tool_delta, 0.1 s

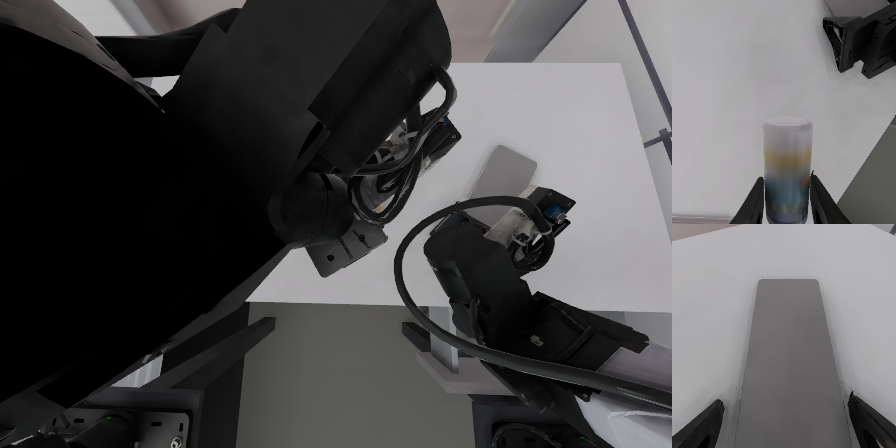R 234 379 85, 43 55 71, 85 0 -52, 90. L 15 271 73, 34 92 20, 51 0 -86, 32. Camera 553, -1 98 21, 100 1 0

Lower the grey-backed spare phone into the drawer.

R500500500500500500496 L500500502500500500468
